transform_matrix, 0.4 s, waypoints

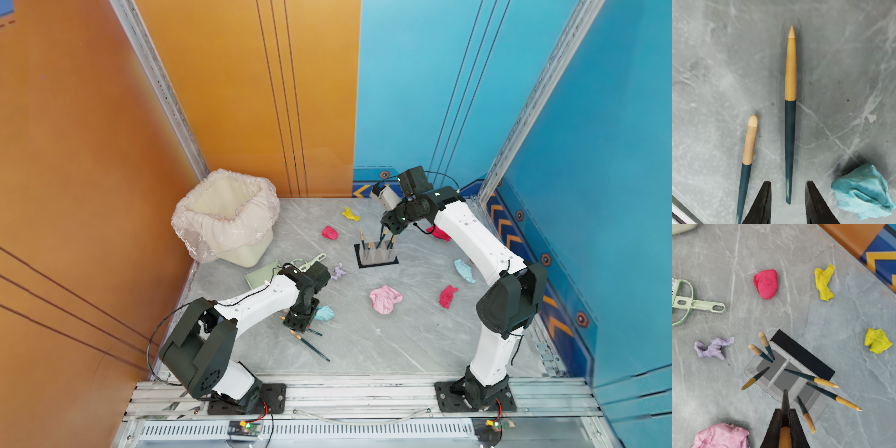R 430 -88 224, 43 38 -82, 71 -71 4, 6. L 186 162 43, -2 1 -100, 92 -40 -2, 23. Camera -121 64 867, 65 0 -76, -1 -100 -1
right matrix: 0.558 0.708 0.433 0.430 0.597 -0.705 0.383 -0.088 0.576 0.045 -0.816 0.224; gripper: 0.006
left matrix: 0.398 0.917 -0.015 0.186 0.918 -0.397 0.014 0.162 0.007 -0.020 -1.000 0.043; gripper: 0.023

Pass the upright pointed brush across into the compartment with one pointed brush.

right matrix: 0.547 0.706 0.449 0.435 0.590 -0.706 0.391 -0.087 0.593 0.051 -0.803 0.197; gripper: 0.000
left matrix: 0.397 0.918 0.000 0.187 0.918 -0.397 -0.001 0.157 -0.001 0.000 -1.000 0.016; gripper: 0.024
